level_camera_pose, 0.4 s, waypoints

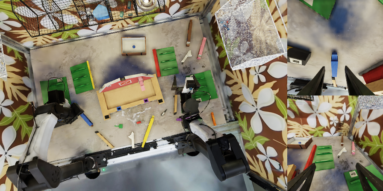R 217 743 158, 0 19 98, 100 -6 1, 93. L -372 823 -42, 9 99 -10, 72 1 69, 48. Camera 867, 0 100 8, 100 0 0
R554686289500519598600494501093 L407706239509599490572501569048

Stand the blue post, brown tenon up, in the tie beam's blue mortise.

L408711239507599490573502568048
